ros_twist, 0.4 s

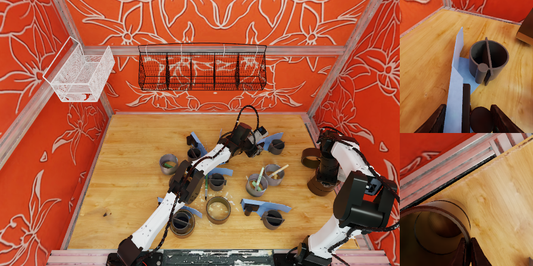R 265 -445 99, -16 -30 -94, -87 49 -1, 7. L 493 -218 52, 37 -77 -52, -90 -43 -1, 53. Camera -126 68 894, 64 0 -77, 0 -100 0

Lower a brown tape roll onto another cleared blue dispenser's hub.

right_twist: {linear: {x: -0.018, y: 0.007, z: 0.061}, angular: {x: 0.00, y: 0.01, z: 0.00}}
right_gripper: {position: 0.000}
left_twist: {linear: {x: 0.002, y: -0.002, z: 0.005}, angular: {x: -0.02, y: -0.02, z: 0.00}}
left_gripper: {position: 0.012}
